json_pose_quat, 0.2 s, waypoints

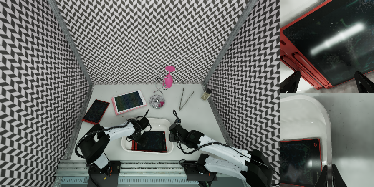R 184 -147 73, 42 16 -89, -8 -97 -21, 8. L 159 86 29, -7 -11 -99, -48 -87 13, 91. Camera -108 69 910, 63 1 -78, 0 -100 -1
{"right": {"position": [0.184, -0.147, 0.073], "rotation": [0.096, -0.971, 0.060, -0.212], "gripper": 0.008}, "left": {"position": [0.159, 0.086, 0.029], "rotation": [0.063, 0.967, -0.248, -0.019], "gripper": 0.091}}

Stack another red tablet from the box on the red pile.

{"right": {"position": [0.166, -0.141, 0.064], "rotation": [0.101, -0.980, 0.008, -0.173], "gripper": 0.000}, "left": {"position": [0.159, 0.085, 0.029], "rotation": [0.063, 0.967, -0.246, -0.020], "gripper": 0.092}}
